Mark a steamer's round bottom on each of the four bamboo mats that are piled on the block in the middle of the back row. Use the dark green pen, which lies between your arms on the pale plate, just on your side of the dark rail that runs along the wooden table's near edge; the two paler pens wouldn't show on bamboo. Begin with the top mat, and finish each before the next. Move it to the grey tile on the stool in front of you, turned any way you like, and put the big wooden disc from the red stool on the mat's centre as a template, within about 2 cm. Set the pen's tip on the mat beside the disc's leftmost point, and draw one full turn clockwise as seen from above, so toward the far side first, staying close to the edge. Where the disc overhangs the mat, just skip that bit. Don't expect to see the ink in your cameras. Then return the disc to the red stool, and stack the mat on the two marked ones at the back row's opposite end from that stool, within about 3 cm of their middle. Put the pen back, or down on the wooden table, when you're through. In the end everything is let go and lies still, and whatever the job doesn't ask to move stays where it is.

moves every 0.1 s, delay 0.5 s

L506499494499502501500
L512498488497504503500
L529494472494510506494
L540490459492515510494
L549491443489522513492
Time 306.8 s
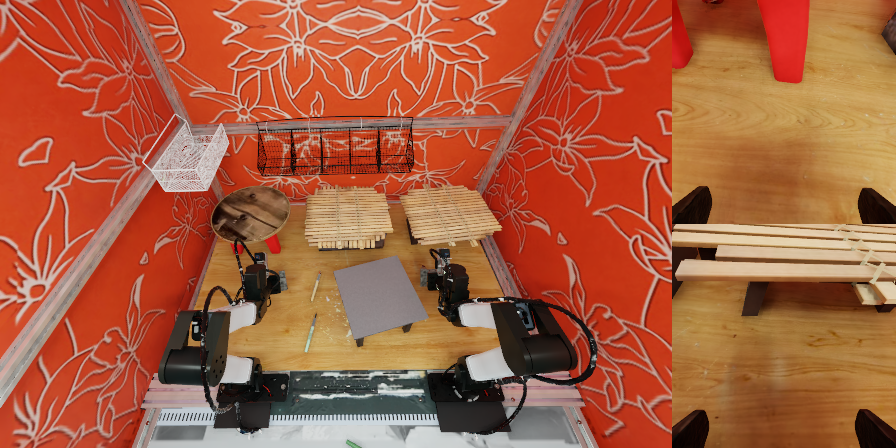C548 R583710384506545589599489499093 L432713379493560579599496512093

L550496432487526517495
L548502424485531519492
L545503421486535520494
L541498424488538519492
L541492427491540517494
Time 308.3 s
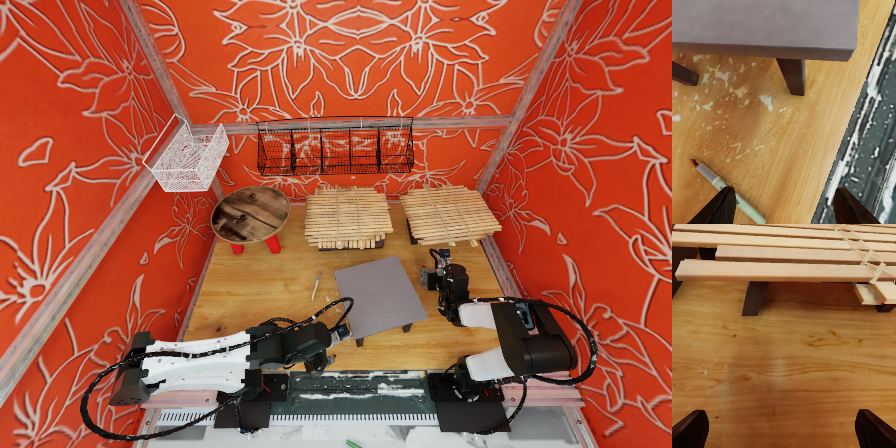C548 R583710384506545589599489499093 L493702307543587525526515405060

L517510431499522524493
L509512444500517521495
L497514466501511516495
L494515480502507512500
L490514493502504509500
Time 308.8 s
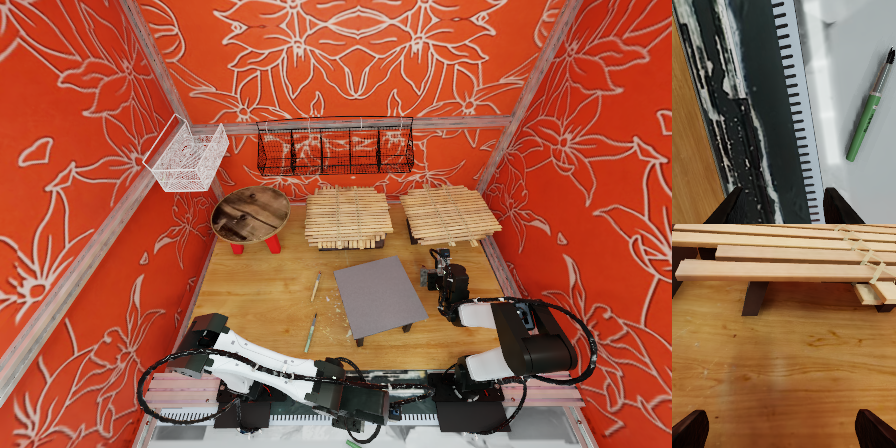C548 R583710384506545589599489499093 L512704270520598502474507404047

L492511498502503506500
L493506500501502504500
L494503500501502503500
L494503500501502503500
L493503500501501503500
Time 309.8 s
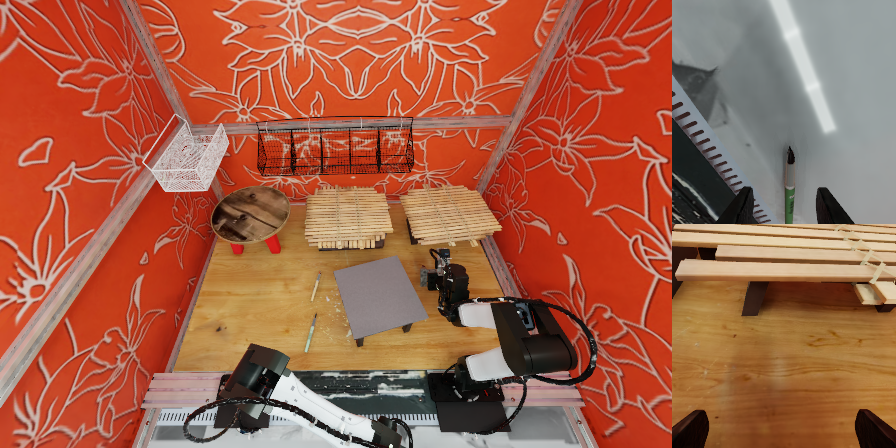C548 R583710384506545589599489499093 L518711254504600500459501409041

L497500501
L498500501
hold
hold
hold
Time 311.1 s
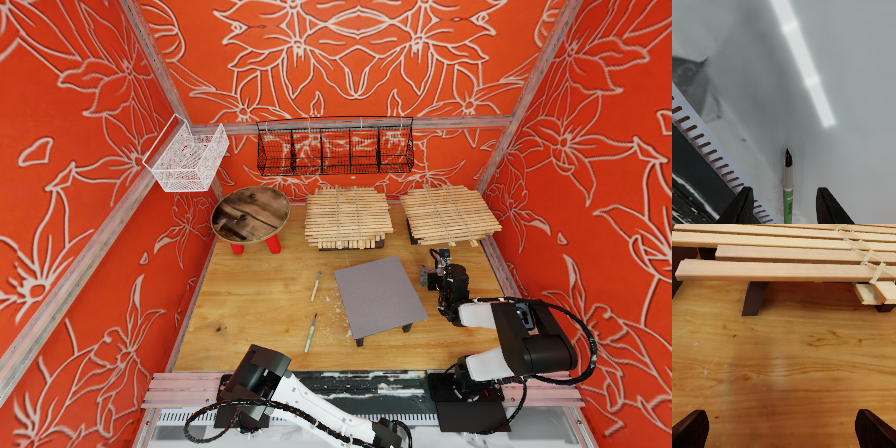C548 R583710384506545589599489499093 L515713255499600501458501409041

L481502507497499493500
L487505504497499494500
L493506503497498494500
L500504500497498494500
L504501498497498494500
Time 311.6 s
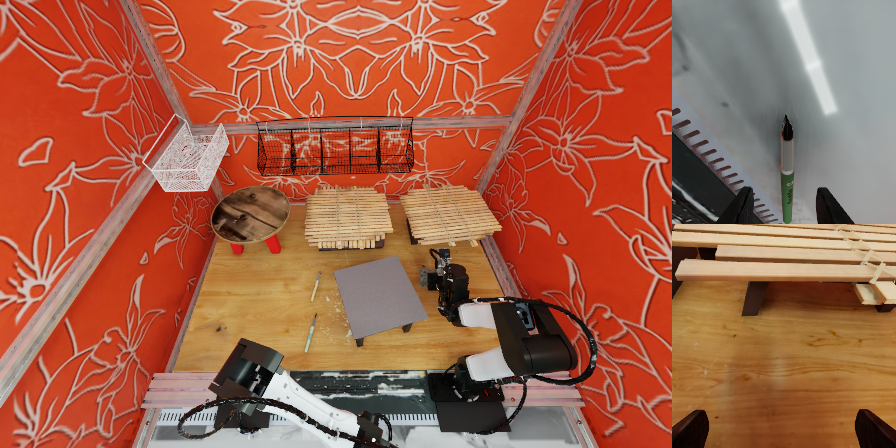C548 R583710384506545589599489499093 L503718260495600503457500410041

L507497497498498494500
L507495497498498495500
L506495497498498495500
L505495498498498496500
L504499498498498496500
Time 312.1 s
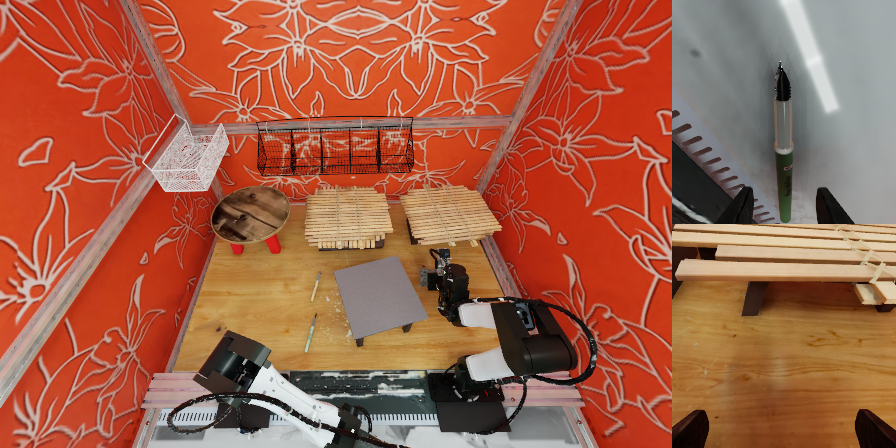C548 R583710384506545589599489499093 L496722262496600502457500410041

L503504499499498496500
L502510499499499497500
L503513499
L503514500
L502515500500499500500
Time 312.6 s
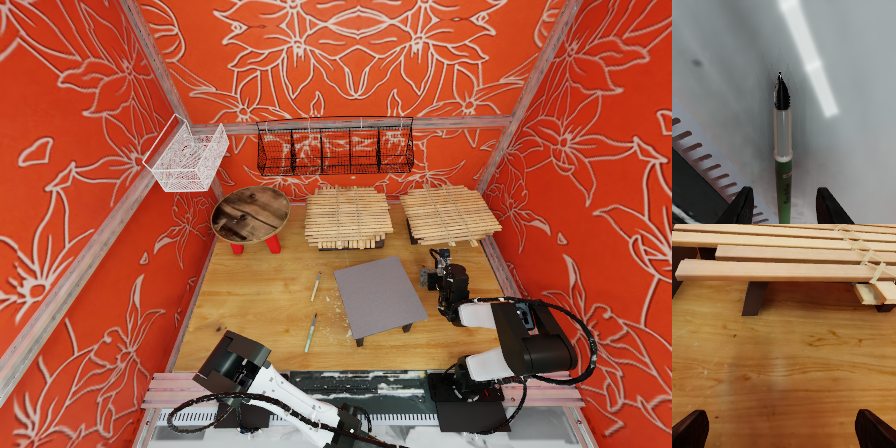C548 R583710384506545589599489499093 L498722262499600501458500409041

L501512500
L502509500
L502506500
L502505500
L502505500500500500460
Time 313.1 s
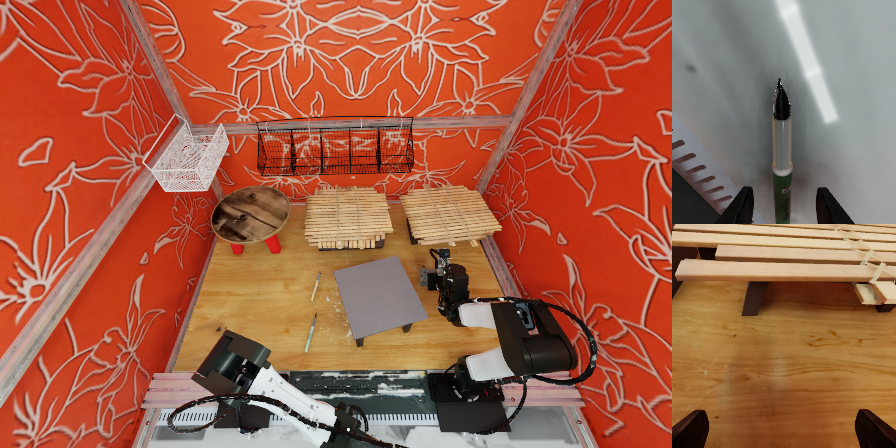C548 R583710384506545589599489499093 L498726262502600500458500409041

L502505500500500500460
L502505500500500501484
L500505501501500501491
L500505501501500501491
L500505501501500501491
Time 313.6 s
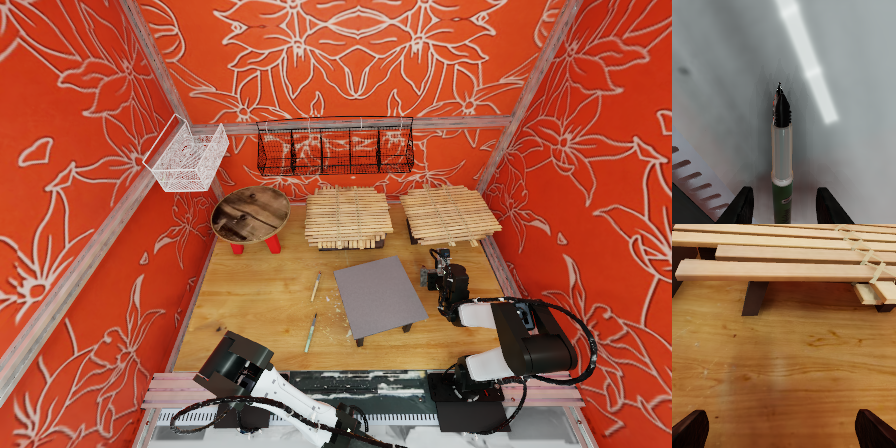C548 R583710384506545589599489499093 L498726262501600500458501409017

L500500501
L500496501
L500485501
L500473501
L501462500
L500456500
L498459501
L496466503
L495478503
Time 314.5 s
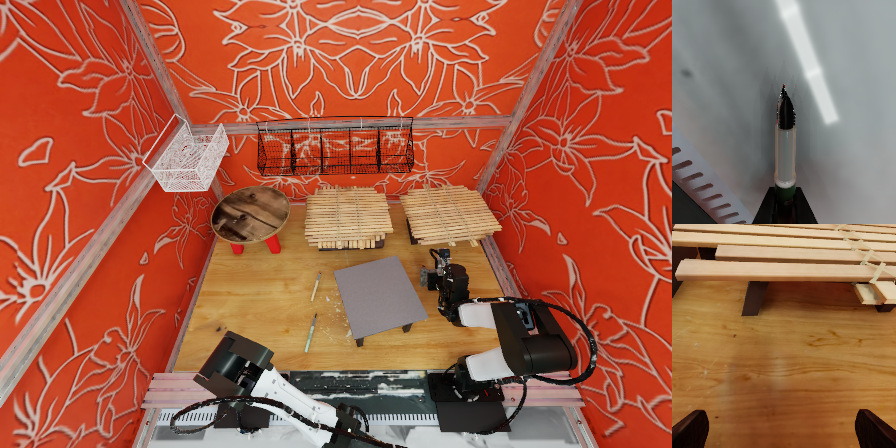C548 R583710384506545589599489499093 L498725262500600501458501409010

L496485503
L499487502
L501487500
L502487500
L503487500499500497491
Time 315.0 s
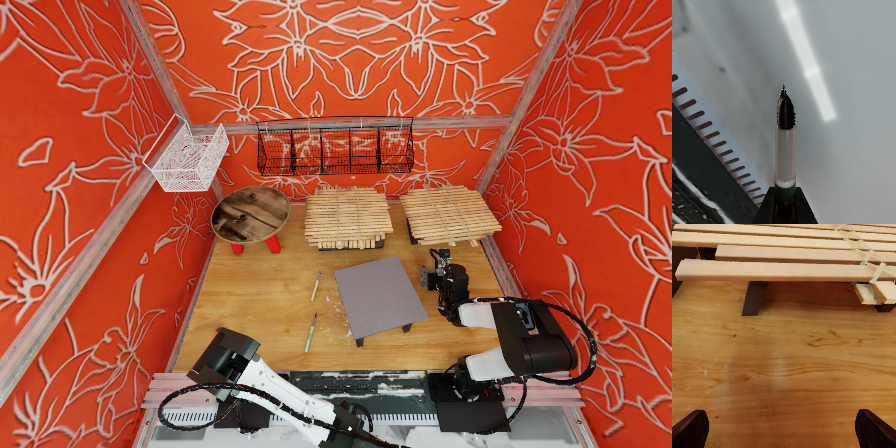C548 R583710384506545589599489499093 L498715261500600501458501409010

L503488500
L502492500
L500497500
hold
hold
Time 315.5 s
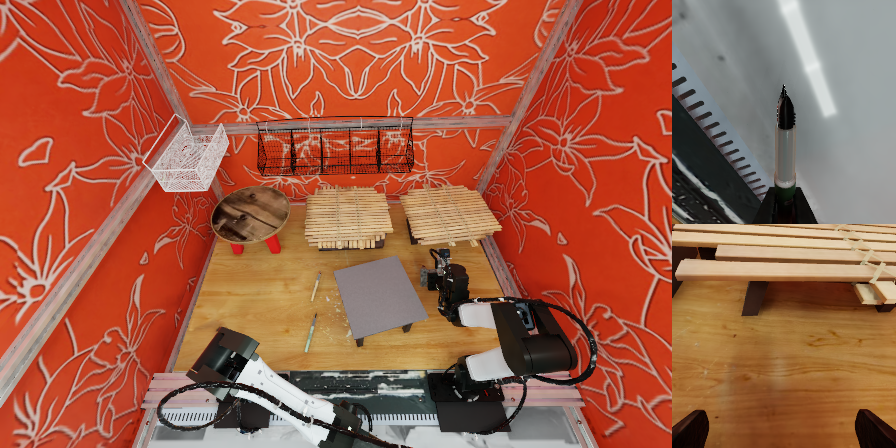C548 R583710384506545589599489499093 L498714261500600501458501409010

hold
hold
L496501510499500502491
L492501519498500504491
L479502542496500508491
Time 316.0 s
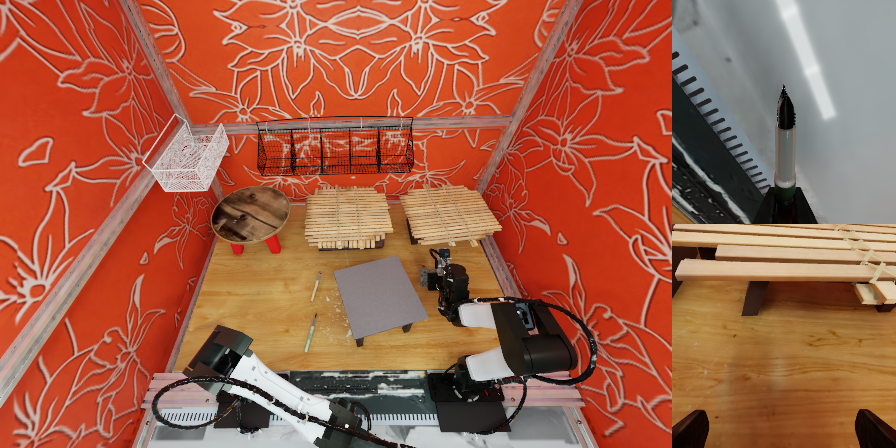C548 R583710384506545589599489499093 L498712261501600500458501409010

L466505560495500512491
L453507571494499515491
L447507571492500515491
L445507565492500514491
L445507560492500513491
L445506554493500511491
L445507552494499510491
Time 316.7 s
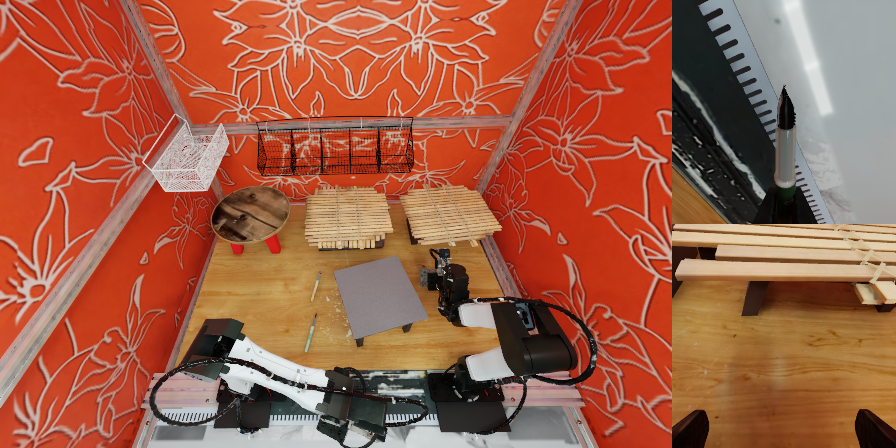C548 R583710384506545589599489499093 L493711280495600496466495406010

L443506550496498508491
L442506548497498507491
L441506546498497506491
L441506545498497505491
L440507544499497502491
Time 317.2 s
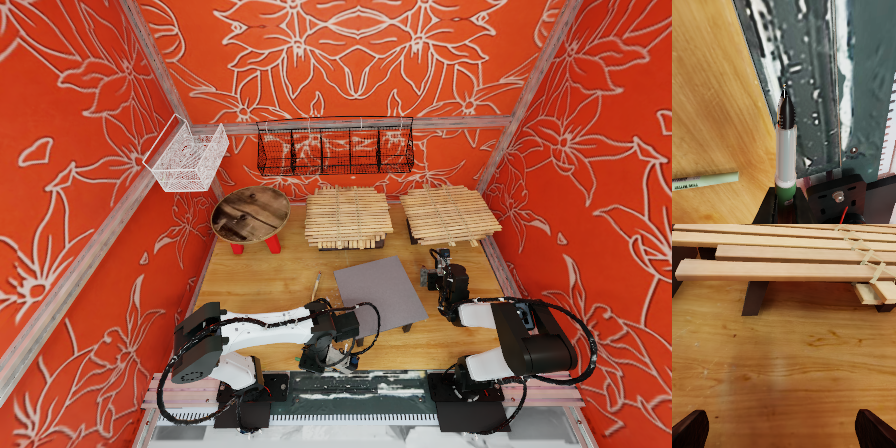C548 R583710384506545589599489499093 L475712309486598487482485403010

L441507547501497500491
L441506552505497496491
L442505557509498494491
L445505553512500493491
L450507549513502493491
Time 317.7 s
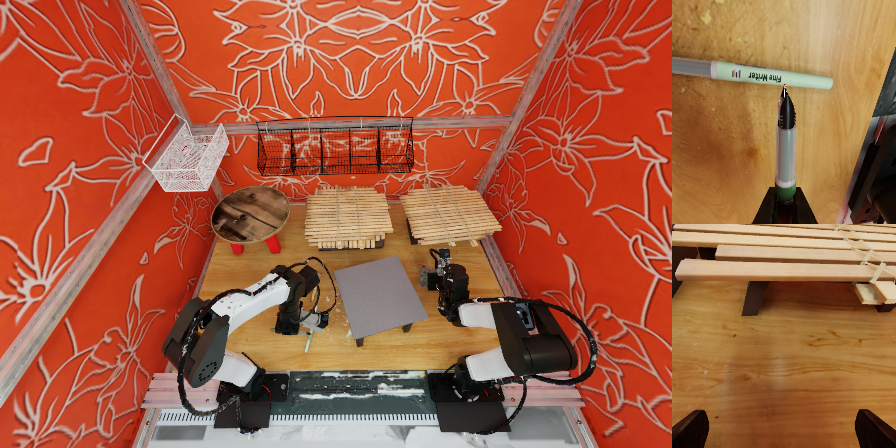C548 R583710384506545589599489499093 L452713330485598485501484401010

L465519538511505493491
L479532531509507493491
L493539519505507495491
L501541508502505496491
L504536499500503497491
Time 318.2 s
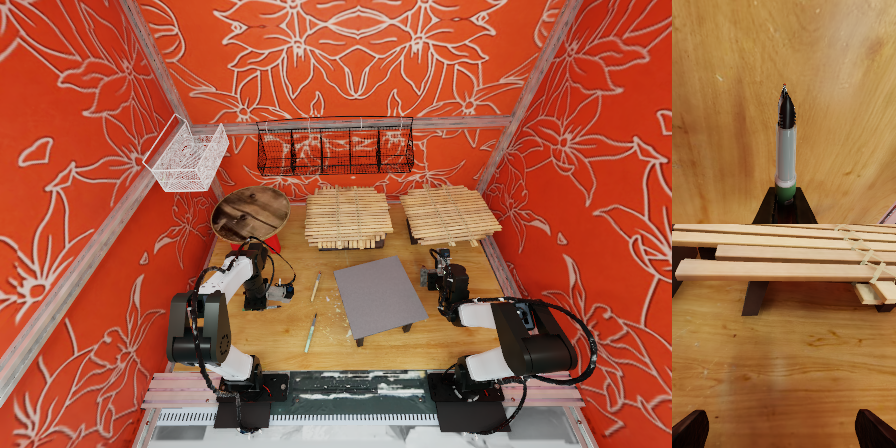C548 R583710384506545589599489499093 L426713350493600495515496401010

L504531495499501497491
L504520498499501497491
L503512500500501497491
L503507500
L503504501500501498491
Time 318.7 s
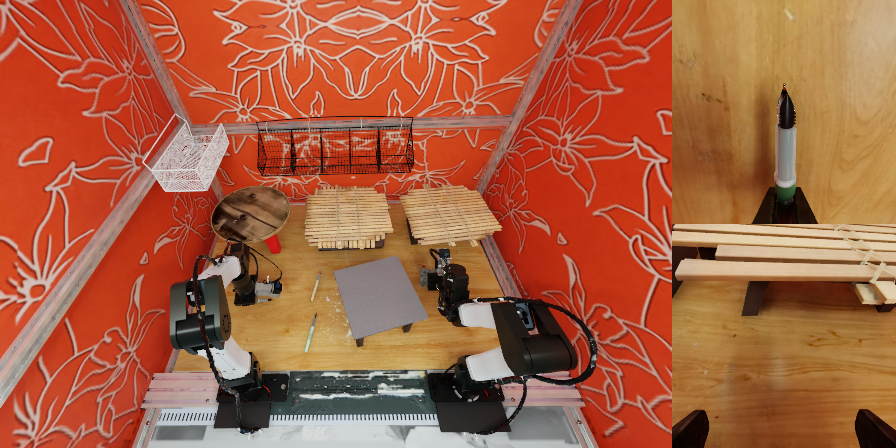C548 R583710384506545589599489499093 L420723356496600502511502401010

L503505499499500498531
L503505499499500498531
L503505499499500498522
L503505499
L503505499
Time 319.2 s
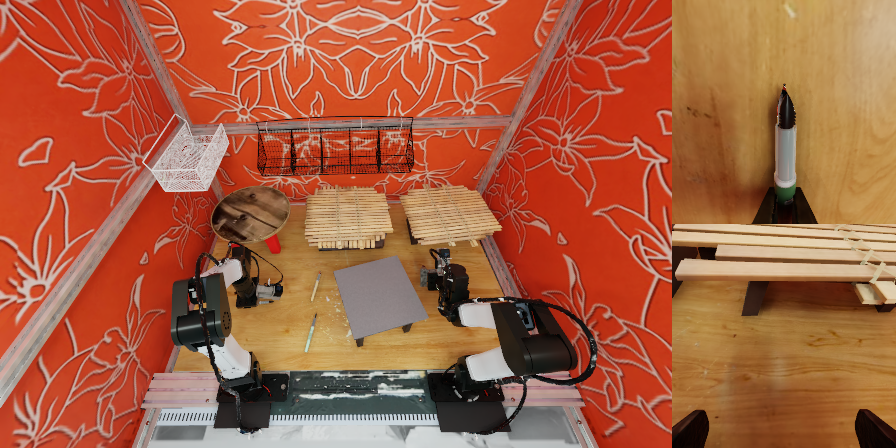C548 R583710384506545589599489499093 L420725357496600503511504401010

L502505499
L502500498
L502495498
L502482498
L502469500
L505459503505495500500
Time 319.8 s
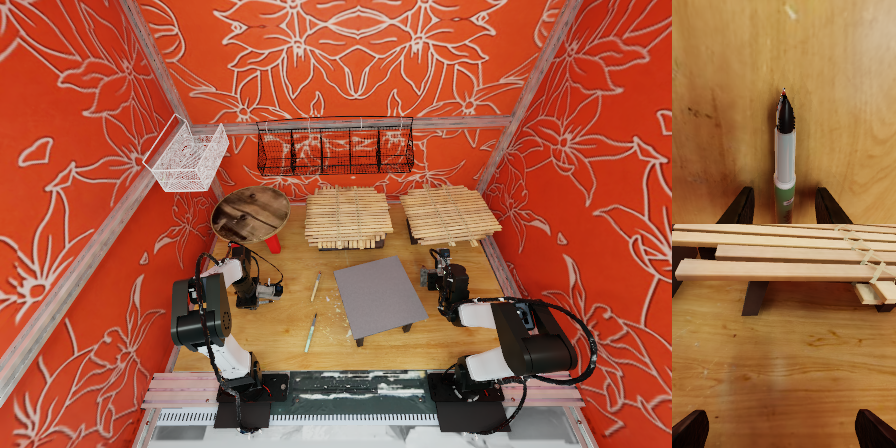C548 R583710384506545589599489499093 L420725357496600503511504401040

L508455503509490501500
L516459506517480500500
L522465512522473498500
L526470518528465494506
L525475521531460491506
L524476525533457486505
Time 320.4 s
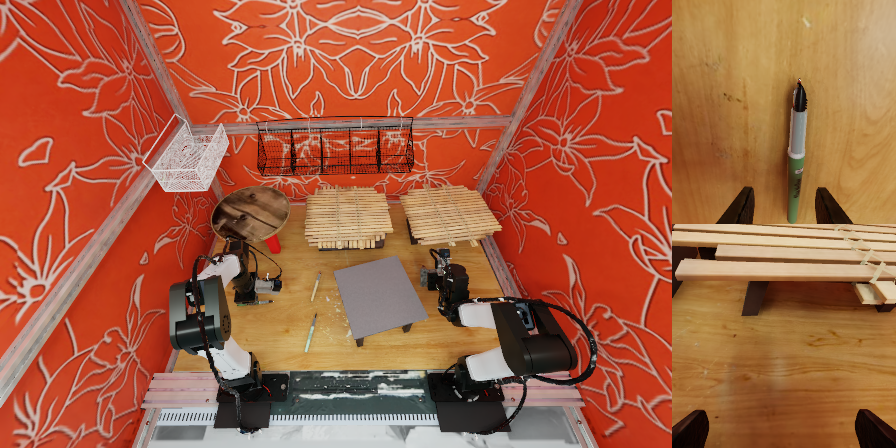C548 R583710384506545589599489499093 L421716359496600508514508401040

L522473530535455482500
L521471533536455477500
L522468534537455473500
L522467533536456468505
L522464533536458465505
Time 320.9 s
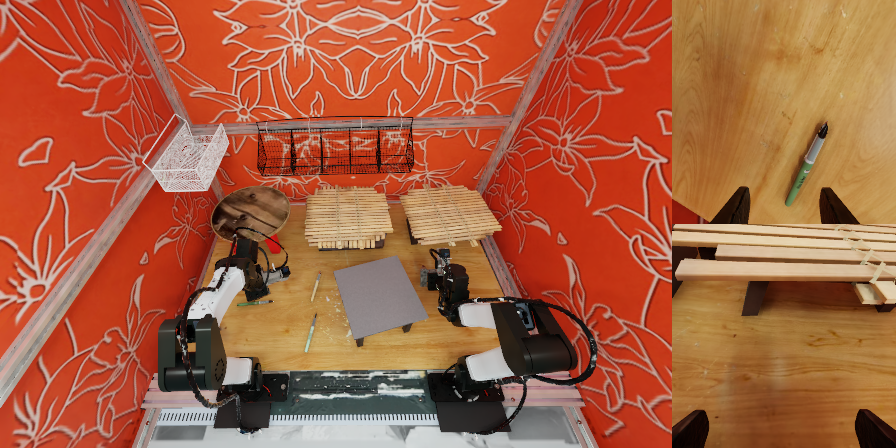C548 R583710384506545589599489499093 L433705362496593535546533418046

L521462533535459461505
L521461532535461458500
L521460530533463454500
L521459529532464452500
L522459528531466449505
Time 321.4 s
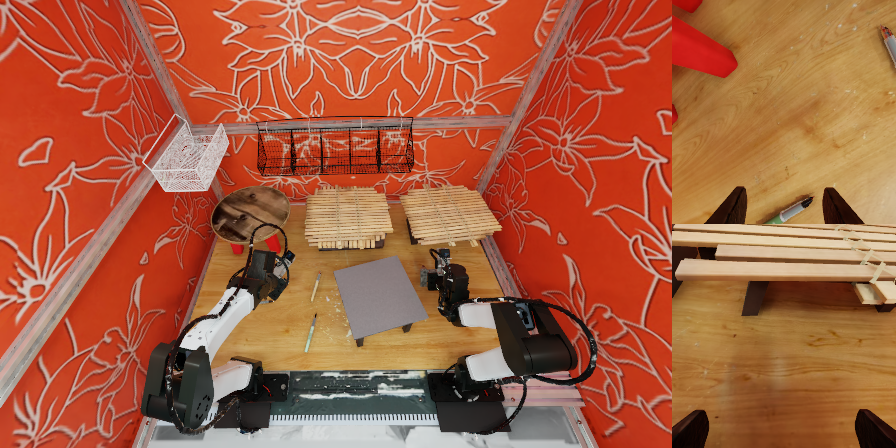C548 R583710384506545589599489499093 L445700369498578563586534462051

L522461526529468448505
L521463523528470446505
L520461522527472445500
L521460521526474443500
L520459519525476442500
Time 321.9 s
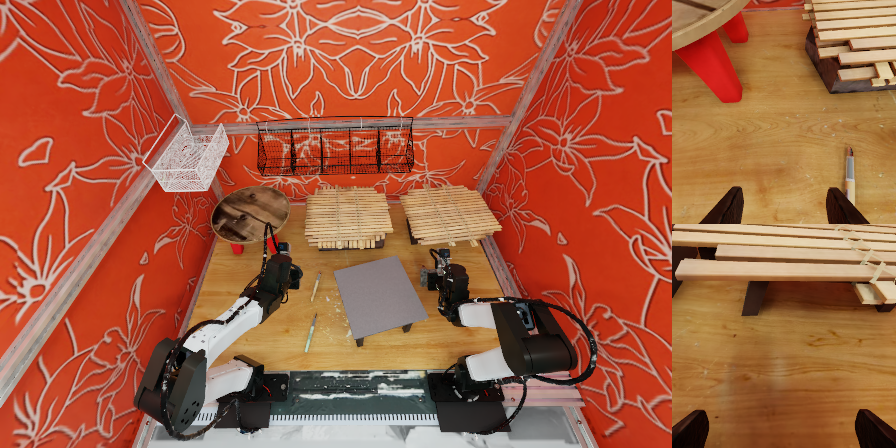C548 R583710384506545589599489499093 L456694376502556583600492504056

L520459518525479440505
L521456517525481439505
L520454516524483441500
L519452515523485443500
L513453512521488452500
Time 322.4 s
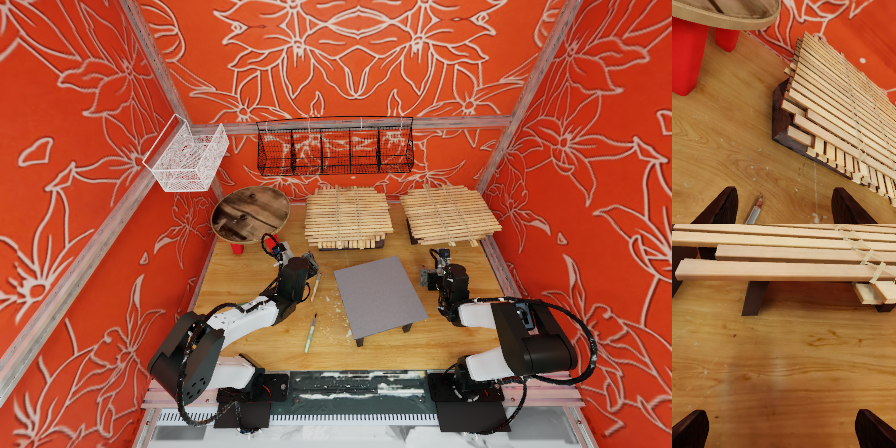C548 R583710384506545589599489499093 L468689383503537593573436523060

L507458509518490461500
L501466505514492474500
L498471504511494483500
L498475502509495488500
L498478502508496491500
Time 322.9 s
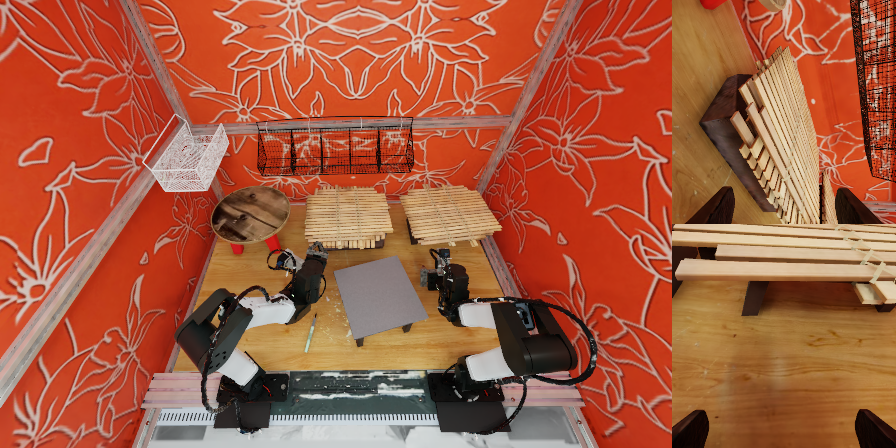C548 R583710384506545589599489499093 L479684388504518598521404517065

L498479502508496493500
L498480502507497494500
L499483501506497495500
L499488501504498497500
L499493500502499498500
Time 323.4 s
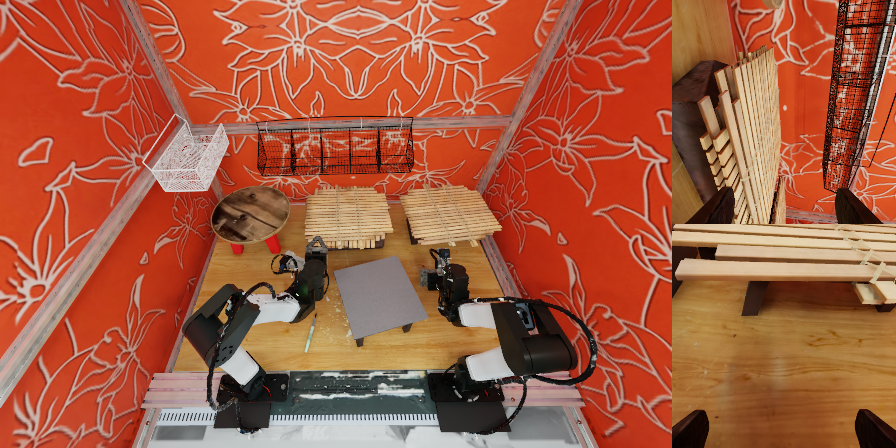C548 R583710384506545589599489499093 L479681388502512599503401512065

L500497500
hold
hold
L499507501
L497514501
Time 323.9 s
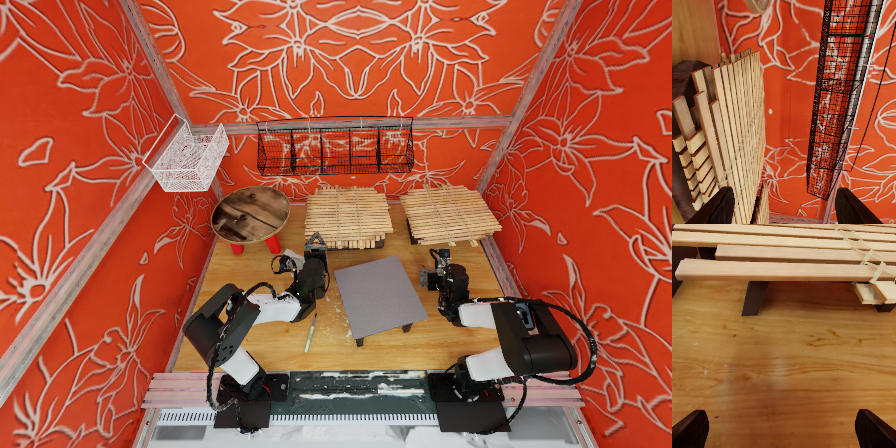C548 R583710384506545589599489499093 L479676389499505600498400505065

L496532503499501501500
L495550503498501502500
L495561502497500503500
L496558501
L499537502
L499522503503501499500
L498507504503501498500
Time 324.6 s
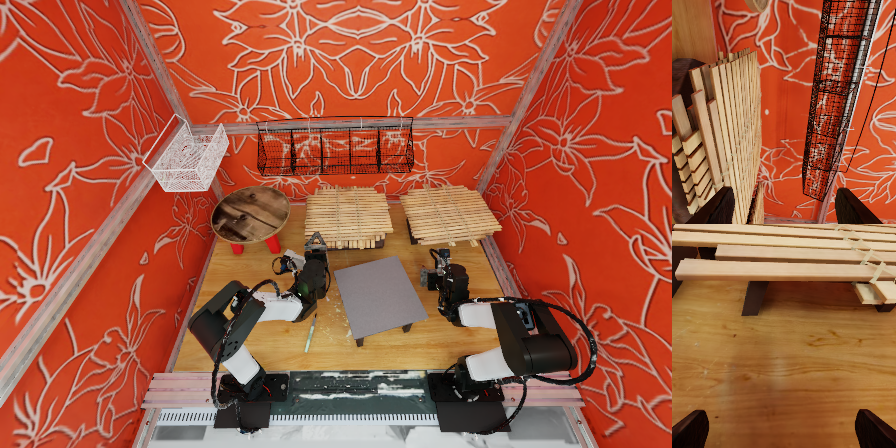C548 R583710384506545589599489499093 L479682390499505600497400505065

L497503505
L498501504
L499503503
L500506501
L499507501498501502500
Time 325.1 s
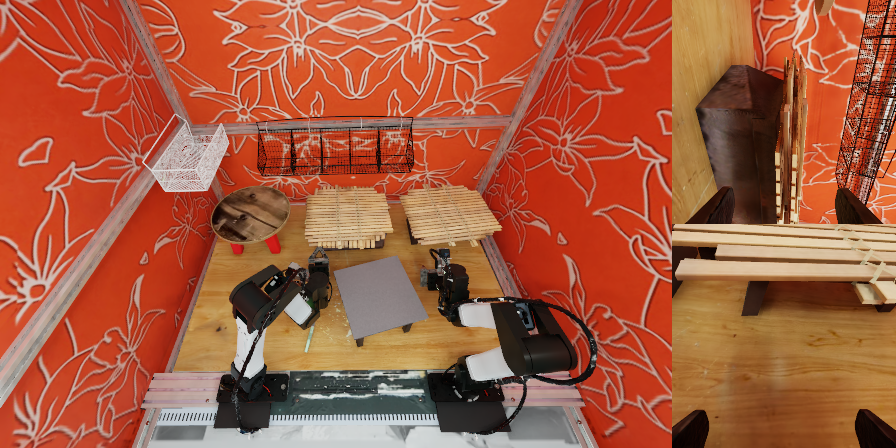C548 R583710384506545589599489499093 L479699391498507600499400507065

L499507501498501502500
L499507501498501502500
L499507501498501502500
L500506500
L500504500
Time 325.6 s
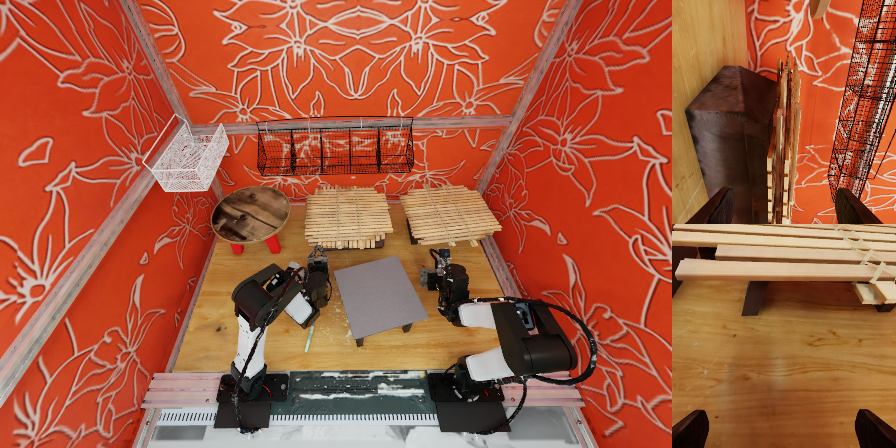C548 R583710384506545589599489499093 L479698392497505600497400505065

L500503499
L500503499
L499502499
L499502499
L499502499
L499502499
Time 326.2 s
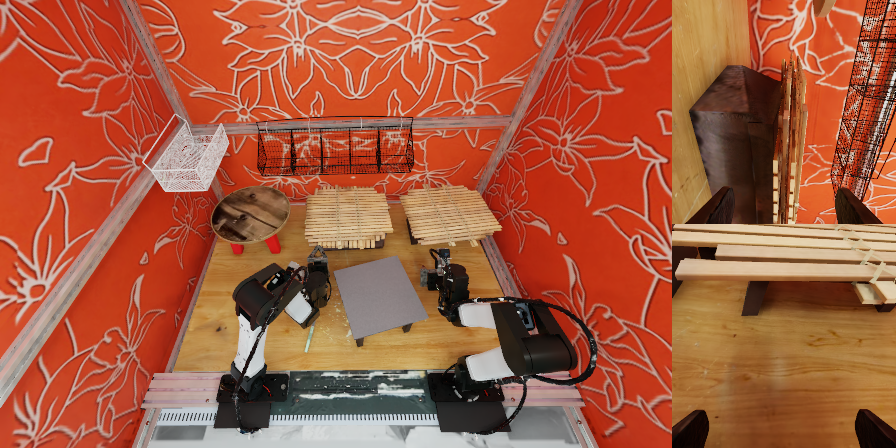C548 R583710384506545589599489499093 L479699393498506600498400506065

L499502499
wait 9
L501503503499501502500
L501507506498502503500
L502507514498502503500
L503504521498502502500
L505498528
L505495531
L504497531
